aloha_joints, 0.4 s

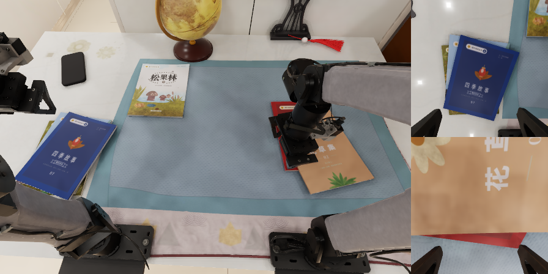R joints 9 88 49 -51 0 85, 235 -187 25, 0 1 -100, -97 -24 0, 91. L joints 41 84 79 -75 11 40, 233 397 177, 25 -1 -97, 0 -100 1, 91. Camera -45 -5 545, 51 5 -86, 5 -100 -2
[0.716, 1.458, 1.387, -1.303, 0.190, 0.700, 0.99, 0.151, 1.527, 0.863, -0.894, 0.000, 1.481, 0.99]

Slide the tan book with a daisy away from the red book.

[0.716, 1.459, 1.391, -1.303, 0.190, 0.700, 1.00, 0.169, 1.621, 0.959, -0.896, 0.002, 1.479, 1.00]
